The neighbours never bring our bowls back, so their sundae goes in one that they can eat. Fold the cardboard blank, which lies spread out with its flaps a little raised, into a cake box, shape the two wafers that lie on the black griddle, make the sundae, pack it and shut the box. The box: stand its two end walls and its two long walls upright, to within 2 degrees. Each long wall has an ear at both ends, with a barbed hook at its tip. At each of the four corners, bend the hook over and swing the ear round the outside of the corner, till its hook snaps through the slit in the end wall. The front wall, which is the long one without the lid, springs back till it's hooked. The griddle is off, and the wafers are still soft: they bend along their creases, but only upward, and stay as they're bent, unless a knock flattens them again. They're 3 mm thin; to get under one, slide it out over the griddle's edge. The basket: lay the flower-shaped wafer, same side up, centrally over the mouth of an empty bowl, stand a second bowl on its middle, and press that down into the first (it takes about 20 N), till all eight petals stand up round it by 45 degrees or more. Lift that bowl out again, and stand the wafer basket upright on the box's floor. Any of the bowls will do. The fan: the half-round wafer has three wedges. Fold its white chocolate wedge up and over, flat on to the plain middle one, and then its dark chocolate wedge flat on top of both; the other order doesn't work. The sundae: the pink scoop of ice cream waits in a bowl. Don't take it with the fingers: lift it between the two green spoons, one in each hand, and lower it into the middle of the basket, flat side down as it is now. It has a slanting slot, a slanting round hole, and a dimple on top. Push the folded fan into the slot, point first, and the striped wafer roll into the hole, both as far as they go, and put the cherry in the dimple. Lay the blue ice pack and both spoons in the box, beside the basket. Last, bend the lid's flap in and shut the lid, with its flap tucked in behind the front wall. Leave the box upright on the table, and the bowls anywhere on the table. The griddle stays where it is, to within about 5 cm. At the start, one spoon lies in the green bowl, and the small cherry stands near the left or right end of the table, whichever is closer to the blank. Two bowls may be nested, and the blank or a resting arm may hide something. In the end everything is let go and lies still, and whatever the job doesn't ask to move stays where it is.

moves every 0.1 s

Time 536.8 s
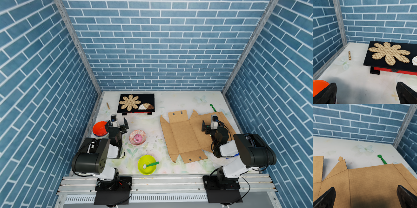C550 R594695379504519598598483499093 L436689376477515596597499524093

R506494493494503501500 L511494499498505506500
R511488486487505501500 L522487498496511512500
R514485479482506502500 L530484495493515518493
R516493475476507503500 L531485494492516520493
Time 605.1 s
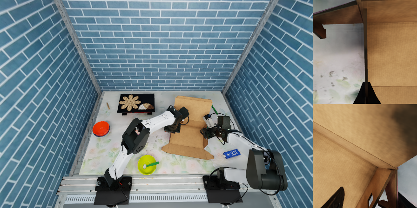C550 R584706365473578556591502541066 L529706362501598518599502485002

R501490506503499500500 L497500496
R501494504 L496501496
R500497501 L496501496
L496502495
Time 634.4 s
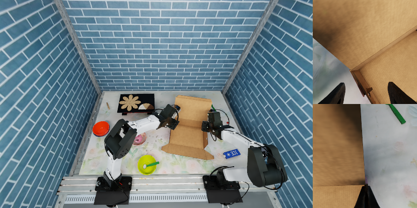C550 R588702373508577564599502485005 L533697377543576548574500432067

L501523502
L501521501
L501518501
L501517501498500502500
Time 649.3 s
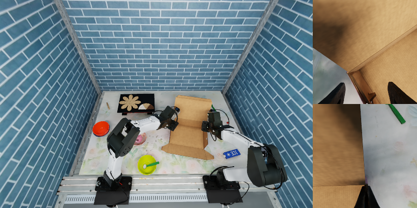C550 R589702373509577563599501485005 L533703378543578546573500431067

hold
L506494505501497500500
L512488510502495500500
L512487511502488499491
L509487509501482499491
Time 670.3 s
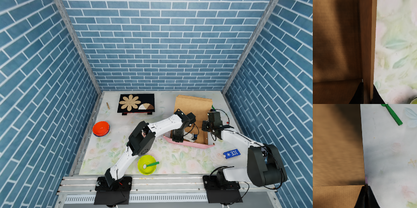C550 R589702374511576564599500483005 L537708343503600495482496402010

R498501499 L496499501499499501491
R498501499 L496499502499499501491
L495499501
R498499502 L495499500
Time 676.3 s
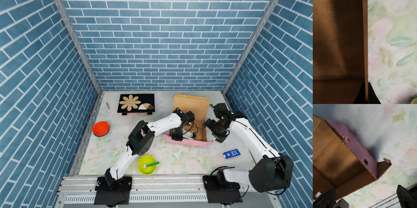C550 R584687348493598519566518427092 L535707346503600497485497401002

R508521478488510498500 L501501493
R508522481490508497500 L501501493
R508520484492507496500 L500501493
R508519487493506496500 L500501493
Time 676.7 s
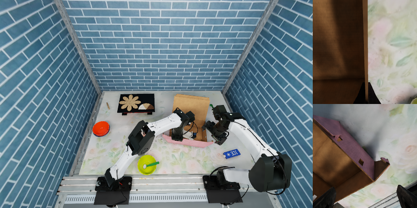C550 R584691346493599516564517425092 L536707346503600497485497401002

R508518488494506495500 L500501494
R508515488493506495500 L500501494
R509513486493506495500 L500501494
R509511486493506495500 L500501494
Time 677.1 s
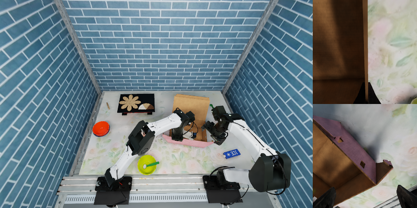C550 R584692347493598517564518426092 L536707345503600497485497401002

R510511485492506495500 L500501494
R510511484492506495500 L500501494
R510511483491506495500 L500501494
R510511483491506495500 L499501494
R510511483491507495500 L499501495
R510511483491507495500 L499501495
R510511483491506495500 L499501495
R510511483491506495500 L499501495
R510511483491506495500 L499501495
R510511483491506495500 L499501495
R510511483491506495500 L499500495
R510511483491506495500 L499500495
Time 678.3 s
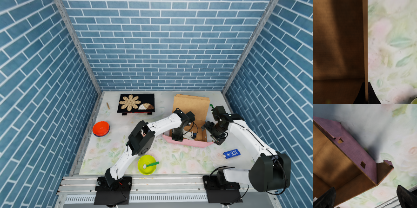C550 R584693347493598517563517425092 L536707345503600497485497401002

R509510485492505495500 L499501495
R508507488494504496500 L499500495
R505504493497503497500 L499500495
R504502496498502498500 L499501495
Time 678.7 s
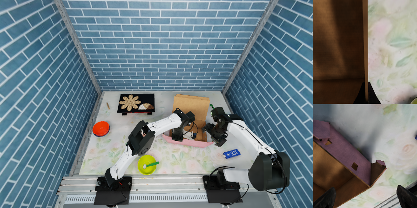C550 R585695345496599512561512422092 L536707345503600497485497401002

R503501496 L499501495
R503501496 L499501495
R503501497 L499500495
R503501497 L499500495
R503501497 L499500495
R503501496 L499501495
R504512497 L499499495
R504523499498500497500 L499498496
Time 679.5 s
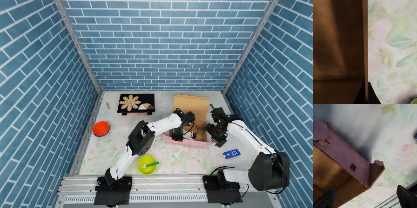C550 R586697344497599511561511422092 L536707345503600497485497401002

R503532501 L499498496
R502532507 L499498496
R501520509503500499500 L499498495
R500508510505500500500 L499498495
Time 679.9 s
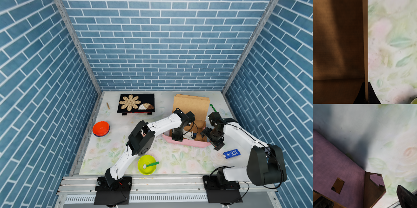C550 R586706343499600507561507421092 L536707345503600497485497401002

R501497523506499500500 L499498496
R502492533506499500500 L499498496
R497493537503496499495 L499498496
R491493538502492498495 L499498496
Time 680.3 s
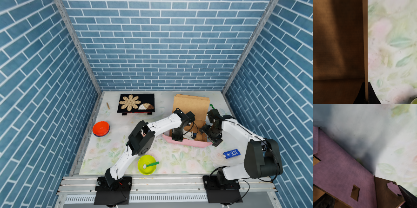C550 R586706348498600509562508422090 L536707345503600497485497401002

R489495526501484497491 L499498496
R487496515501478497494 L499498495
R487495507501474497491 L499498496
R487494506501472498494 L499498496
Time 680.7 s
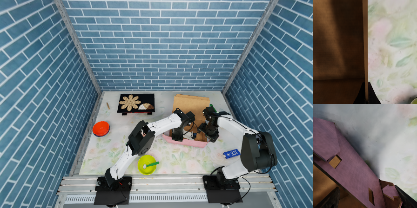C550 R583707353501600507573504432080 L536707345503600497485497401002

R487495505501471499492 L499498496
R487495505501470499495 L499498496
R496495503501486500500 L499498496
R504495501502500500500 L499498496
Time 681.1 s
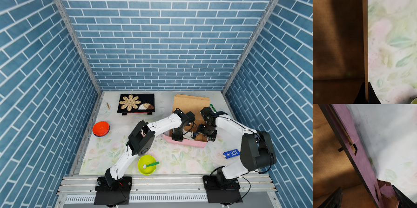C550 R580707352501600506588502452072 L536707345503600497485497401002

R507495502502507501500 L499498496
R509495499502513501500 L499498496
R510495497502517501500 L499499497
R508495496502515501500 L500499498
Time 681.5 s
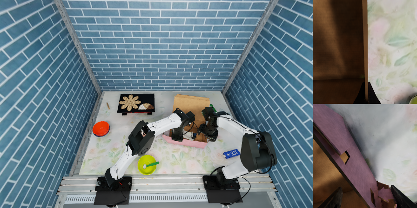C550 R582707352502600506582502443072 L535707345502600496484496401002

R505495494501511501493 L500500498
R503496493500509501493
R501496490499507501500
R501496488499507501500
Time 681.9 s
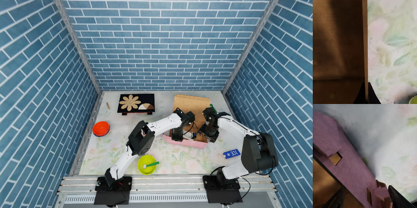C550 R583707350502600505577502437066 L535707344502600495484496401002

R500496489499506501500
R500496492500504501500
R500496495
R500497496
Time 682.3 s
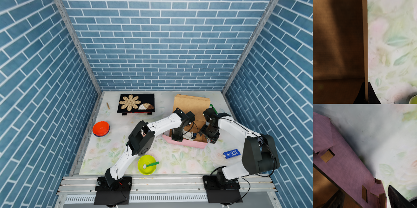C550 R583706349502600505575502434066 L535707344502600495484496401002

R500497497
R500497497
R500496497
R500496497
R500496497
R500496497
R500496497
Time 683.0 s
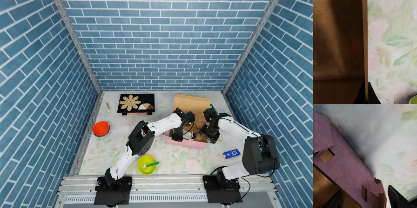C550 R583706349502600505575502434066 L535707344502600495484496401002

R500497497
R500499498
hold
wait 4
R495500494
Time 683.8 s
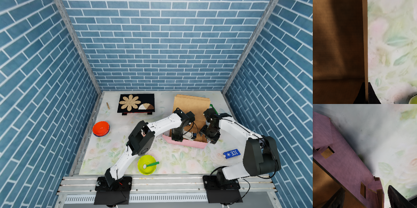C550 R583706348502600505575502433066 L535707344502600495484496401002

R493500490
R492499489
R493498491500492500493
R494498494500485500493
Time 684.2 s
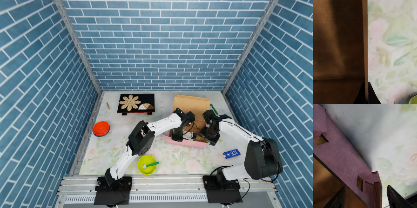C550 R582705345501600505576502435061 L535707344502600495484496401002

R499499496500480500483
R502499497500476501487
R503499498500474501483
R503499499501472501489
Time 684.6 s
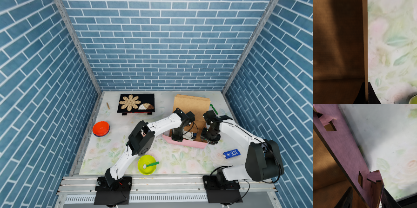C550 R582705343500600505588503452039 L535707344502600495484496401002

R503499500501472501485
R503499501501471500490
R501499503501475499486
R498499506502479499491
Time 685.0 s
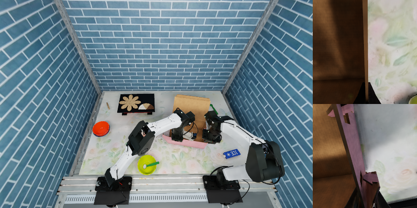C550 R583705342499600504596502471023 L535707344502600495484496401002

R497499505502486499477
R498499505502491500482
R500499505501494499494
R500499506
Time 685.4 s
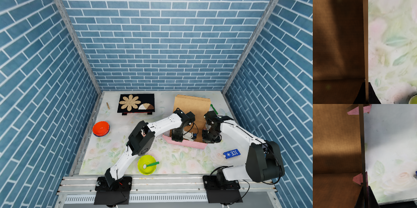C550 R582705342498600503598502483005 L535707344502600495483495402003

R499499507
R499499507
R500499507
R500499507
R500499507
R500499507
R500499507
R500499507
R499499507
R499499507
R500499507
R500499507
R500499507
R499499507
R500499507
R500499507
R500499507
R499499507
R499499507
R500499506
R500499507
R500499507
R500499506
R500499506
R500499506
R499499506
R500499506
R500499506 L501497502500498499529
R500499506 L501494503501498499529
R500499506 L502493507503498499519
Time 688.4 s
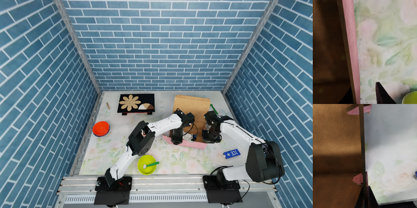C550 R582706342499600503599502484005 L535707340502599488483488402030

R500499506 L504493517508498498500
R500499506 L505478519510498497500
R499499506 L506463520511499496500
R499499505 L505447522513499493500
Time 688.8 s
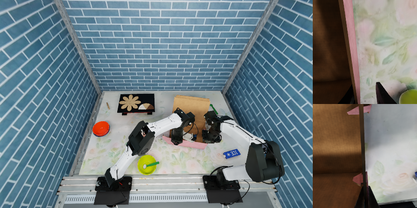C550 R582705342498600503599502485005 L535704339502599487483487402030

R500499505 L503436524514499491500
R500499505 L499450524514491493500
R500499505 L496459525514483494500
R500499505502502500496 L496466525514476495507
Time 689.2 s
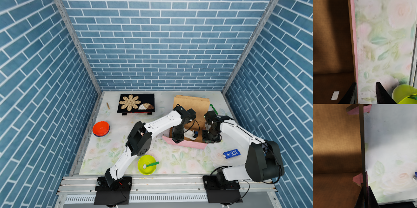C550 R582706342498600503599502485005 L535697339504599486490487401031

R501499504 L496471527513472496507
R500498504 L499474531515470496508
R500498503 L499476534515469496505
R500498503 L499476535516468495507
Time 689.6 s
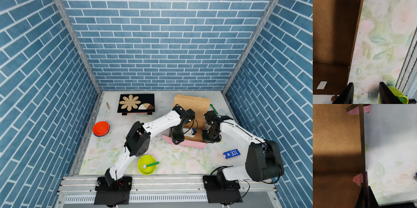C550 R582706342498600504599502485005 L533696337503599485511485402041

R500498503 L499474537517468495500
R500498503 L500473538518467494506
R500498503 L501473540518467494500
R500498503 L500475540518467494506
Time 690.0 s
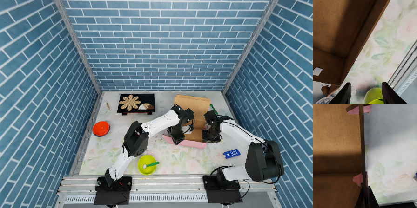C550 R582706342498600504599502484005 L532695338504599485541485410049

R500498502 L500476541519467495500
R500498502 L500476541519467495506
R500499502 L500476541519467495505
R500498502 L499475542519467495507
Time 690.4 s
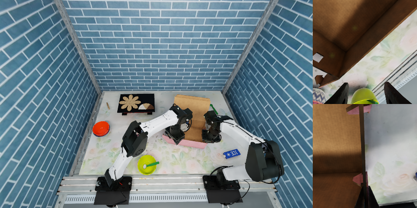C550 R582706342498600504599502484005 L531695338504599486564486424057

R500498501 L499475543520467495500
R500498501 L499475543520467495506
R500498501 L498475543520467496500
R500498502 L498475543520467496506
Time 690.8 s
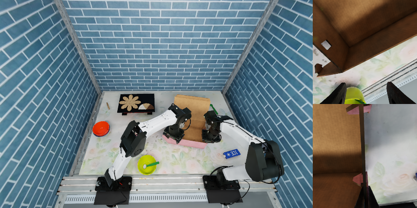C550 R582706342498600504599502484005 L530695339505599487583489445064

R500498502 L497476543520467496500
R500499501 L497476543520467496506
L497475543520467496500
L497475543520467496507
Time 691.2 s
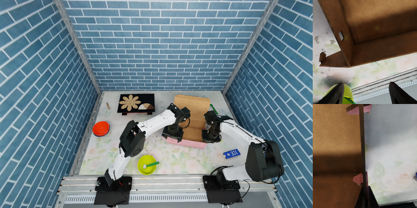C550 R582706342498600504599502484005 L528695341505599488595492469072

R500498501 L496475543520467497505
R500498501 L495476542520467497506
R500499501 L495476542520467497500
L494476542520466498506
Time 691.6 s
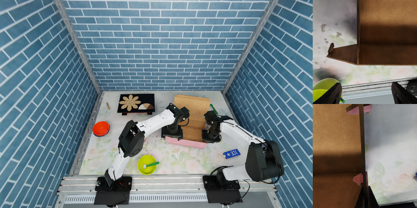C550 R582706342498600504599502484005 L527695342504599489600495496079

R500498501 L495475542520466498505
L495476542520467498507
L494476541519467498500
L494477541519467498506
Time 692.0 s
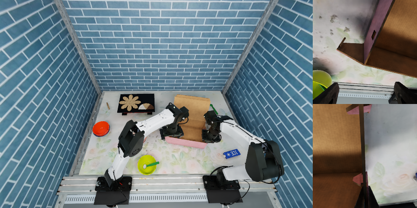C550 R582706342498600504599502484005 L526695343504599490598498520086

L493478540519467499500
L493481541520468499505
L492483542520470498500
R500499501 L493487541520478498500
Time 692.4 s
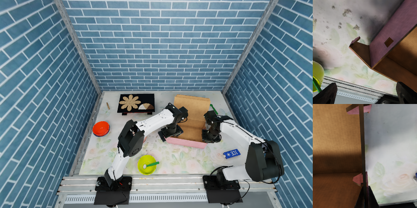C550 R582706342498600504599502484005 L524696344502599490588503547092

L496487541520486497500
L499486540521491496500
L500486539521494496500
L500486539521496496500
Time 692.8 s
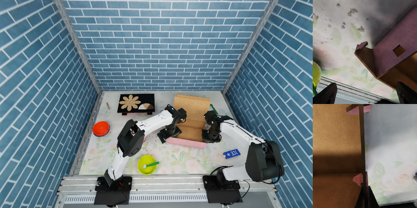C550 R582705343498600504599502484005 L523699344502599489585504552092

L501485539521496496500
L501485539520497496500
L501482539520497496500
L501480539520497496500
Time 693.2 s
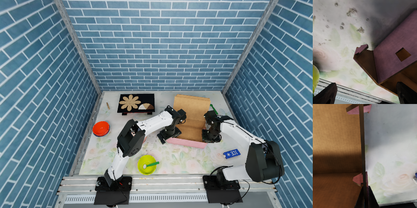C550 R582705343498600505599502484005 L523701344502599489585504552092

L501479539520497496500
L501479538520497496500
L501479538520497496500
L500478538520497497500
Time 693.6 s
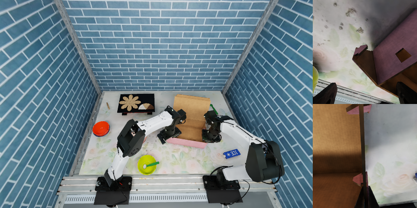C550 R582705343498600505599502484005 L523702344502599490585504552092

L500477538520497497500
L500477538520497497500
L500477538520497497500
L500477538520497497500
L500477538520497497500
L500477538520497497500
L500479536519497497500
